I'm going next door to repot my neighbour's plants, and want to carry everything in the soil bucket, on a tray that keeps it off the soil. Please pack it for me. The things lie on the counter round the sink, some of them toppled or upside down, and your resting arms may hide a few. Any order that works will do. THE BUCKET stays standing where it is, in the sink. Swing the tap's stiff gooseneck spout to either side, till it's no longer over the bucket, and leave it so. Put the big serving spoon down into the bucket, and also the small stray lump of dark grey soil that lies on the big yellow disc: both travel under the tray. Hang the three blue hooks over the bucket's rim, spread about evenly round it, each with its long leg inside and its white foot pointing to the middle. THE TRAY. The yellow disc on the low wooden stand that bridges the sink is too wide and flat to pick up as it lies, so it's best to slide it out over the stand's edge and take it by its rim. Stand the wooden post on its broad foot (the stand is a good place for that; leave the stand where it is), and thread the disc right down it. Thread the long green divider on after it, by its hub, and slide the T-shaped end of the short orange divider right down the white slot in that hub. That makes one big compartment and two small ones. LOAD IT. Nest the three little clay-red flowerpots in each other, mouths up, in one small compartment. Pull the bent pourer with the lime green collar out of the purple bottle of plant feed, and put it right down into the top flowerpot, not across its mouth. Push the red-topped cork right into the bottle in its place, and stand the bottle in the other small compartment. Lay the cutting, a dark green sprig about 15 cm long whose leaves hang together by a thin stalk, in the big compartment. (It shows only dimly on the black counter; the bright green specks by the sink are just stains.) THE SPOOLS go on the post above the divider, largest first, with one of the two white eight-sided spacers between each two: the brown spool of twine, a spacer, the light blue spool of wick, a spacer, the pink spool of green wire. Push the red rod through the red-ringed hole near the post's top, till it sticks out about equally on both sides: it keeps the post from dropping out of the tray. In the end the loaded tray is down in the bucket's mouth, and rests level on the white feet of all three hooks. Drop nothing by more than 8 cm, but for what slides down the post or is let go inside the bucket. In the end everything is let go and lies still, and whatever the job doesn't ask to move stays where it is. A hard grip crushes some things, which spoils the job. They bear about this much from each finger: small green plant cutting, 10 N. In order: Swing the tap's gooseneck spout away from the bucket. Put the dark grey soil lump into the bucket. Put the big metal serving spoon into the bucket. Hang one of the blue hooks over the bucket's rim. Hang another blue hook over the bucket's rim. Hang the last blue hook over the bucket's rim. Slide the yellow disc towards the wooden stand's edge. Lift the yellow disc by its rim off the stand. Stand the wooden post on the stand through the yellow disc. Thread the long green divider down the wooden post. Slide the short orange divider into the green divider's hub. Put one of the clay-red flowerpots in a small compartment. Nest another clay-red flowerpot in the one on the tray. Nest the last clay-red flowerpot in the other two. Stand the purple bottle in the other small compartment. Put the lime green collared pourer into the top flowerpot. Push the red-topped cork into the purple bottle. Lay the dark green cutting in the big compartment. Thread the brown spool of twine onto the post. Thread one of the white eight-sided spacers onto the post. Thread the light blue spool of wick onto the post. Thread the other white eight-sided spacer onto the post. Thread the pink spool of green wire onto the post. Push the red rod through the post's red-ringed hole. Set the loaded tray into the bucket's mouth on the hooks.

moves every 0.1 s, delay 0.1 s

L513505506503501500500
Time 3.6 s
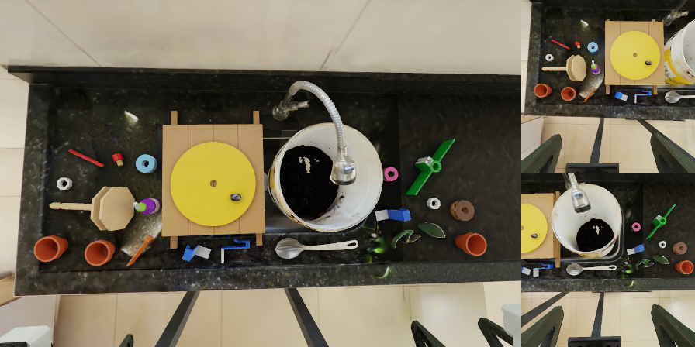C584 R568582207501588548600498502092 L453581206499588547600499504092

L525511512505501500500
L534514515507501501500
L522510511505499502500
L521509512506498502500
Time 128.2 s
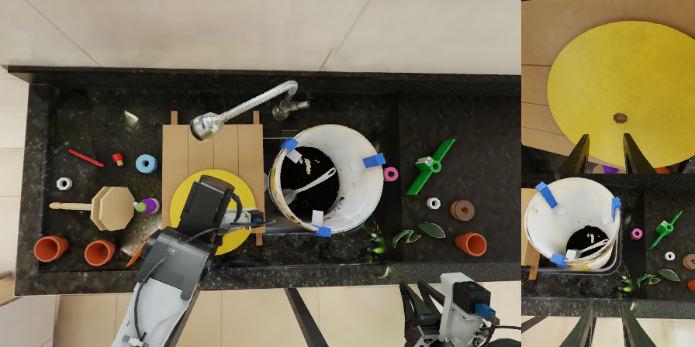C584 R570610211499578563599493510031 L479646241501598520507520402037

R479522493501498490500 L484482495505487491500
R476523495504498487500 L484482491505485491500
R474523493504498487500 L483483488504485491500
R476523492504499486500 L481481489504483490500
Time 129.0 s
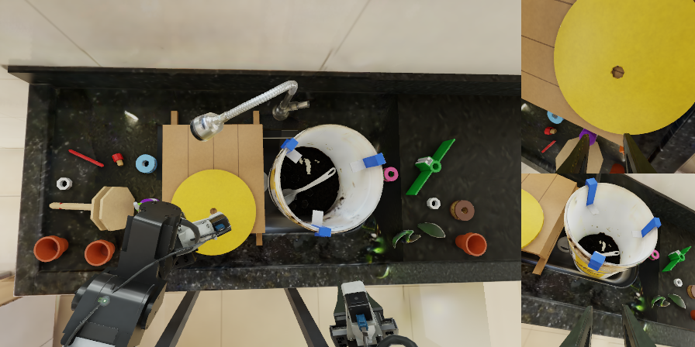C584 R548620210504568573591468525031 L466637234506596528538524411037

R482525494504501484500 L482485490504484491500
R483526494505501483500 L481483490505483490500
R480524494507500482500 L481483488505482490500
R484521494506501483500 L483485489504484491500
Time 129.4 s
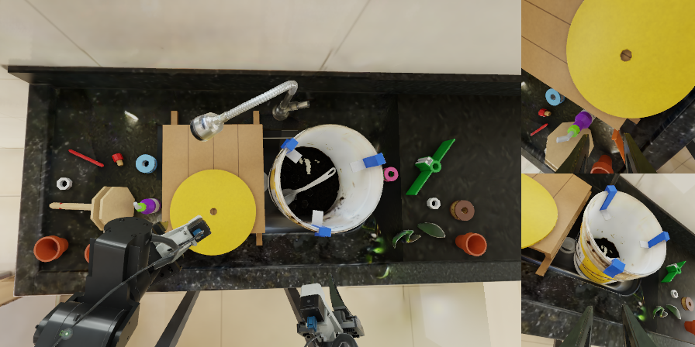C584 R535625209506562578584454530031 L459634230508594532554523419037

R485521494507500481500 L482484490505484491500
R482520495509499480500 L480485488505483490500
R487519494508499482500 L482487489504485491500
R486515495508499482500 L484486490504485491500
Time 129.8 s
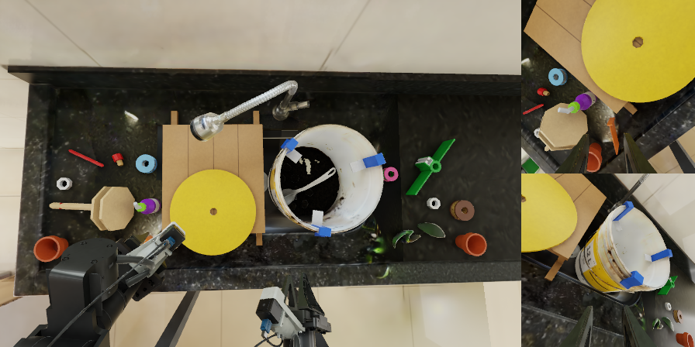C584 R525631209509555583574440531031 L452629225508592537568522430037

R480509498510498483500 L484488488503485491500
R475509499510497483500 L482489486502485491500
R474509498511497482500 L481487485502484491500
R471509498512497481500 L480487484503483490500
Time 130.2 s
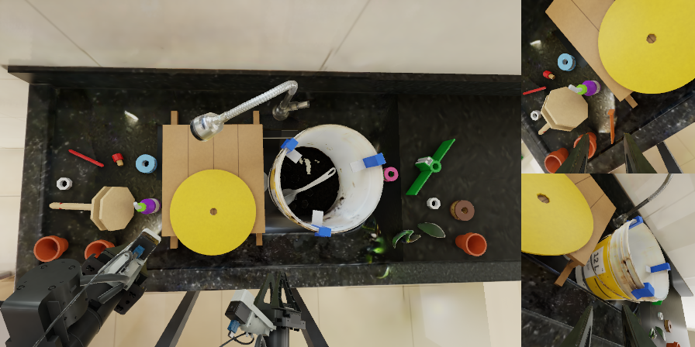C584 R515635208510546588563429530031 L445626222508591541579519442037

R475507498511497483500 L483489487503485491500
R475507498511497483500 L483488487503484491500
R472508498511496482500 L482488486503484490500
R474508498510497482500 L483489487503485491500
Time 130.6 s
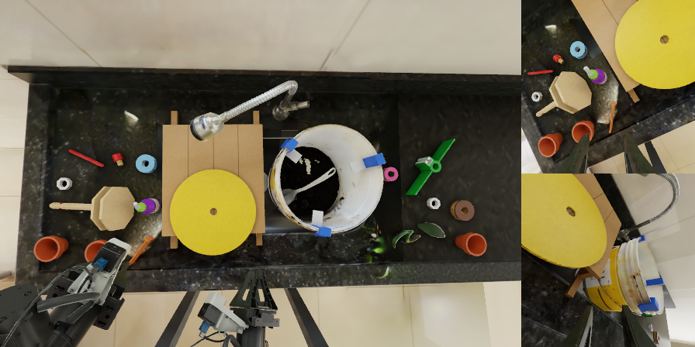C584 R503639208508536593551418527031 L438622218507589545589514457037

R474509497510496481500 L483488487503485491500
R472510496511496481500 L483489485503484491500
R475510495509496481500 L484490487503486491500
R475513495509496478500 L482484489505485491500
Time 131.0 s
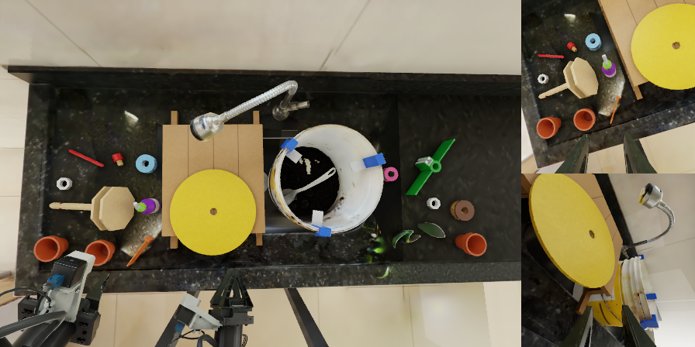C584 R492644208505527596538410523031 L431618213505587549596510473037

R472513496510496479500 L480479491506484491500
R475513495509496479500 L482479493507486492500
R476516494508496476500 L482478492507486493500
R476515494509497477500 L482479491506486494500
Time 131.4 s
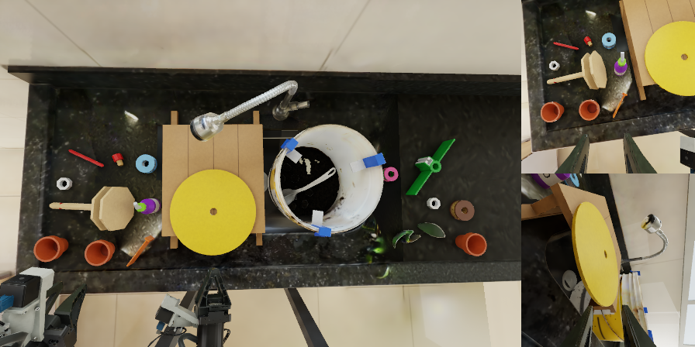C584 R481647208501517599525405516031 L425614210503585553599504489037

R477516494508497478500 L484480492505487495500
R484516499505498478500 L490483498505492496500
R489514504504498481500 L495485503505496498500
R491512506504499485500 L497486505505498499500
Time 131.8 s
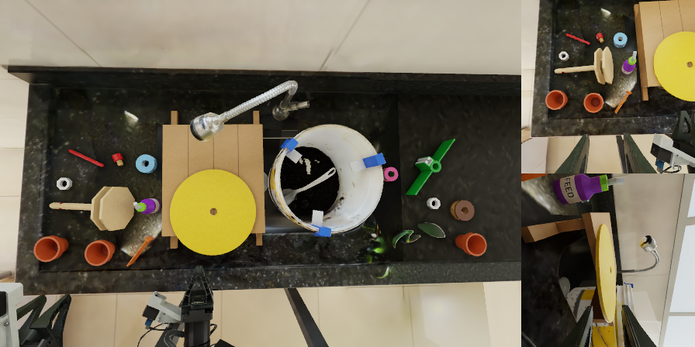C584 R473650208497509600511401510031 L421612207500585553600500499037

R493513506502498486500 L498486505505499499500
R495513505501498487500 L498486505504499499500
R496510505501499491500 L498486505504499499500
R499509506501500494500 L499489503504499500500
